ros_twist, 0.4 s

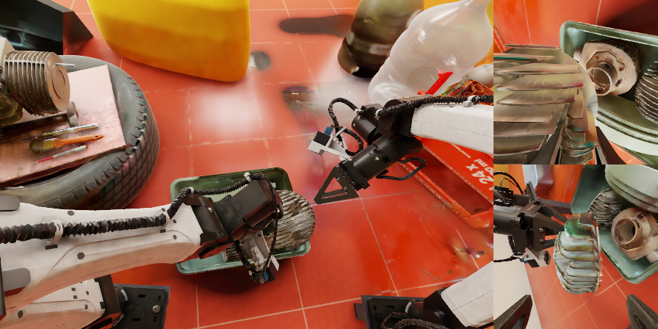R 226 -106 322, -42 69 -59, 46 -40 -79, 93. L 180 13 253, 27 -48 -83, -27 79 -55, 31. Camera 33 80 797, 48 -4 -88, 4 -100 6

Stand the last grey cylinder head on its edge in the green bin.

right_twist: {linear: {x: -0.001, y: 0.001, z: -0.001}, angular: {x: 0.00, y: 0.01, z: 0.00}}
right_gripper: {position: 0.094}
left_twist: {linear: {x: 0.000, y: -0.001, z: -0.001}, angular: {x: 0.00, y: -0.01, z: 0.00}}
left_gripper: {position: 0.000}
